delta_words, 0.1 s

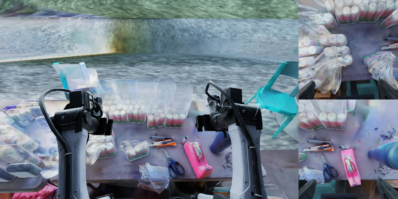R 272 535 342, -1 90 43, 100 0 3, 92. L -206 537 327, 2 89 46, 100 0 -5, 92. Camera 844, 1 73 68, 100 -2 0

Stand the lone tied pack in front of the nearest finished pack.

L right 46 down 32 near 1 tipnear 4 cw 19 tipleft 4
